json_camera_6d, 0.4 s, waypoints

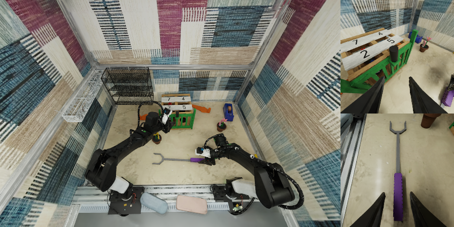R 193 293 845, -68 44 59, 6 -76 64, 50. L 4 50 851, 66 -23 72, 71 51 -48, 49. Camera 897, -2 -64 -77
{"right": {"position": [0.193, 0.293, 0.845], "rotation": [-0.733, -0.473, -0.490, 0.063, -0.763, 0.643], "gripper": 0.050}, "left": {"position": [0.004, 0.050, 0.851], "rotation": [0.257, -0.825, -0.503, 0.709, 0.514, -0.482], "gripper": 0.049}}

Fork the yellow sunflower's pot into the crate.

{"right": {"position": [0.193, 0.294, 0.845], "rotation": [-0.726, -0.480, -0.493, 0.073, -0.766, 0.639], "gripper": 0.050}, "left": {"position": [0.013, 0.025, 0.844], "rotation": [0.211, -0.796, -0.567, 0.719, 0.519, -0.462], "gripper": 0.050}}
